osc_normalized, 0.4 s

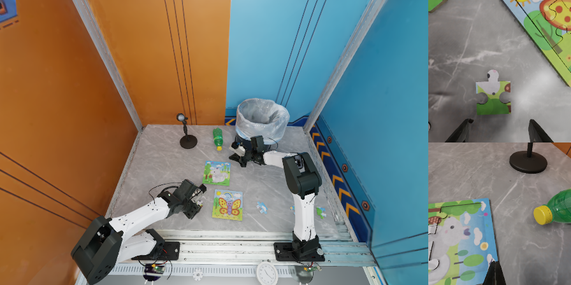R 451 -38 64, 24 82 -52, 96 -27 0, 0. L 182 151 41, 26 -29 -92, -71 -70 2, 55. Camera -122 48 897, 64 1 -77, 1 -100 -1

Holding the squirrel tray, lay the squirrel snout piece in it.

[0.003, 0.002, -0.088, -0.002, 0.003, -0.001, 1.00, 0.005, -0.001, -0.042, 0.005, 0.005, 0.004, -0.19]
